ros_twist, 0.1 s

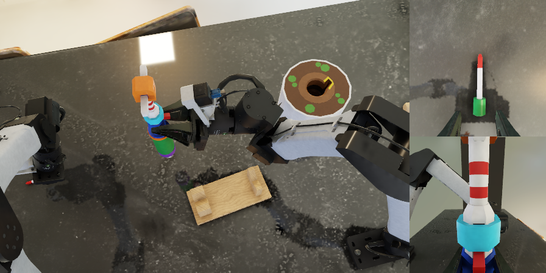R 307 77 259, 14 97 22, 99 -14 0, 30. L 360 399 27, 1 42 -91, 100 3 2, 40. Camera 5 8 844, 39 -2 -92, -24 -97 -8

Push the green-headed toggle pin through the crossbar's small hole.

right_twist: {linear: {x: 0.000, y: 0.000, z: 0.000}, angular: {x: 0.00, y: 0.00, z: 0.00}}
right_gripper: {position: 0.000}
left_twist: {linear: {x: 0.001, y: 0.015, z: -0.023}, angular: {x: 0.00, y: 0.00, z: 0.00}}
left_gripper: {position: 0.040}
